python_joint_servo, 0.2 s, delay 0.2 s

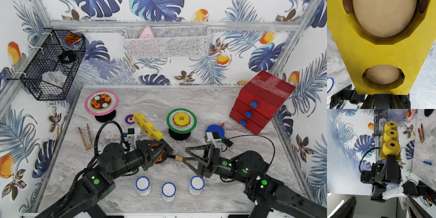R joints 49 45 27 21 -23 90, 156 -25 291, 31 95 5, 3 4 -100, 76. L joints -42 45 31 7 17 -91, 202 53 273, 50 -86 -11, 9 -7 99, 22. Camera -116 58 874, 62 -1 -78, -1 -100 1
right.servo_j([0.862, 0.787, 0.472, 0.367, -0.403, 1.575])
right.gripper.move(0.076)
left.servo_j([-0.733, 0.778, 0.540, 0.128, 0.296, -1.584])
left.gripper.move(0.022)

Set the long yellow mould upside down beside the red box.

right.servo_j([0.866, 0.794, 0.477, 0.409, -0.381, 1.573])
left.servo_j([-0.728, 0.760, 0.541, 0.230, 0.309, -1.583])
left.gripper.move(0.000)
